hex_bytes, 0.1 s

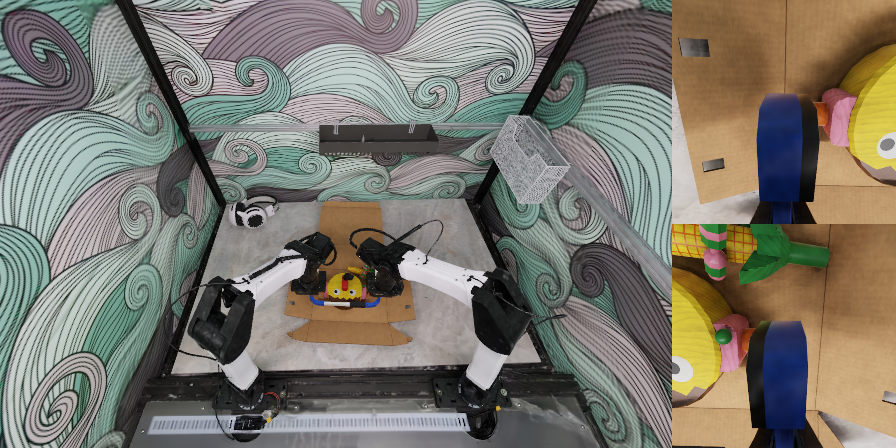R 130 807 392, -4 99 11, 100 5 -4, 11. L -87 806 401, -1 99 11, 100 1 -2, 10. Camera 890, -1 76 65, 100 1 0

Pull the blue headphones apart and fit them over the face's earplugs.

7FF7FF821800800800FFF7FD7FF81D800800800FFF
